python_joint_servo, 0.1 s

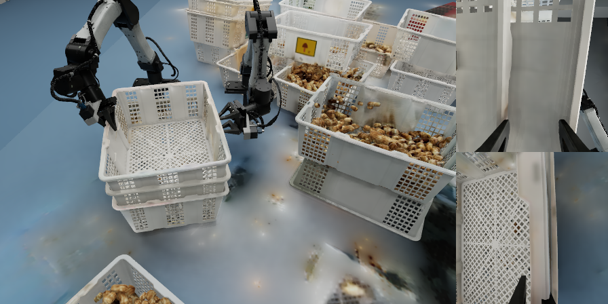R joints -12 116 94 -51 -29 -18, 459 -230 307, 37 41 -84, 24 -91 -34, 13. L joints 8 120 34 78 65 -85, 390 111 285, 55 -84 -5, 5 -3 100, 53. Camera 1200 188 911, -73 -4 -68, -6 100 0
right.servo_j([-0.215, 2.020, 1.646, -0.885, -0.501, -0.310])
right.gripper.move(0.013)
left.servo_j([0.137, 2.086, 0.586, 1.367, 1.128, -1.477])
left.gripper.move(0.053)

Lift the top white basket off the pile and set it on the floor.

right.servo_j([-0.208, 2.022, 1.650, -0.860, -0.546, -0.317])
right.gripper.move(0.000)
left.servo_j([0.139, 2.099, 0.585, 1.359, 1.135, -1.454])
left.gripper.move(0.071)
